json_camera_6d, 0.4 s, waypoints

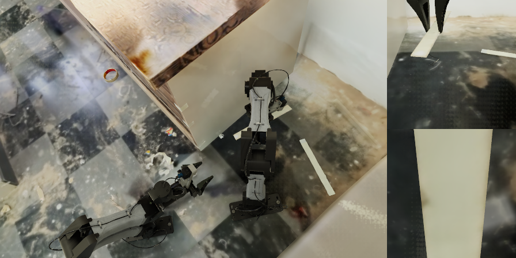R 259 -22 1060, 19 48 86, 44 74 -51, 25. L 43 157 986, 82 -52 23, 56 68 -47, 67. Camera 1107, -20 -43 -88
{"right": {"position": [0.259, -0.022, 1.060], "rotation": [0.880, -0.470, 0.069, 0.436, 0.741, -0.510], "gripper": 0.025}, "left": {"position": [0.043, 0.157, 0.986], "rotation": [-0.084, -0.514, -0.854, 0.564, 0.682, -0.466], "gripper": 0.067}}

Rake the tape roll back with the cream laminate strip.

{"right": {"position": [0.207, 0.007, 1.011], "rotation": [0.849, -0.523, 0.077, 0.494, 0.733, -0.467], "gripper": 0.000}, "left": {"position": [0.042, 0.156, 0.986], "rotation": [-0.089, -0.507, -0.857, 0.564, 0.684, -0.463], "gripper": 0.066}}
